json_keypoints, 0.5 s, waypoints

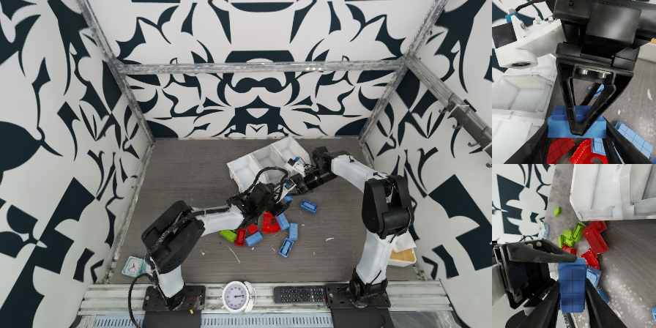R 332 -98 133, -17 81 -56, 41 -46 -79, 31. L 325 -83 131, 54 -67 -51, -82 -55 -15, 63. Camera -97 63 884, 61 0 -79, -1 -100 -1
{"right": {"points": [351.5, -195.4, 200.2, 321.3, -86.0, 153.6, 342.1, -109.4, 113.2]}, "left": {"points": [259.8, -1.9, 191.4, 290.4, -105.5, 124.6, 358.8, -59.7, 136.7]}}

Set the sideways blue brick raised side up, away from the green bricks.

{"right": {"points": [350.8, -194.9, 201.0, 322.4, -87.3, 151.4, 339.3, -106.2, 118.4]}, "left": {"points": [259.7, -1.8, 191.0, 279.9, -112.3, 122.2, 369.2, -52.6, 138.1]}}
